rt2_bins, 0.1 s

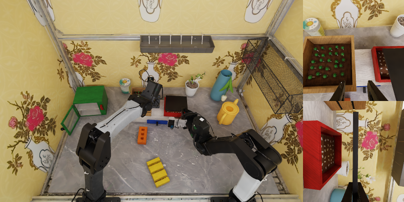R 428 -112 161, 96 25 -13, 14 1 99, 6. L 465 66 208, 73 -8 -68, -10 -99 0, 33. Camera -130 61 894, 65 0 -76, 0 -100 0

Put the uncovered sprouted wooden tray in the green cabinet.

0 128 128 126 128 128 128 255 129 128 127 128 128 128 162
